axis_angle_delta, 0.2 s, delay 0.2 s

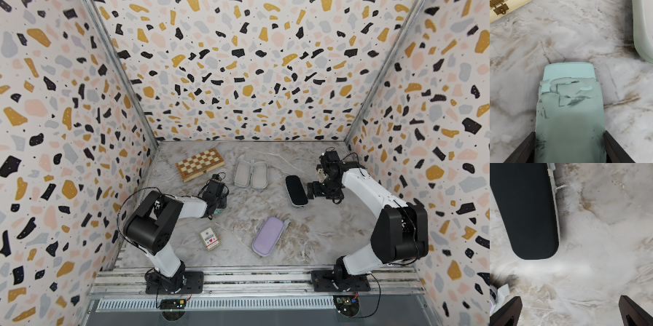R 296 -271 121, 16 1 -99, 0 -100 -1, 91. L 352 178 22, 64 -4 -77, -5 -100 0, 58. Camera -145 62 870, 64 -2 -77, -1 -100 1

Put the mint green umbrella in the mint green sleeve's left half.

right position: 0.0 0.0 0.0; rotation: 0.12 -0.99 0.00 0.1; gripper: 9.2
left position: 0.9 -0.7 5.2; rotation: 0.94 0.16 -0.30 1.6; gripper: 1.7
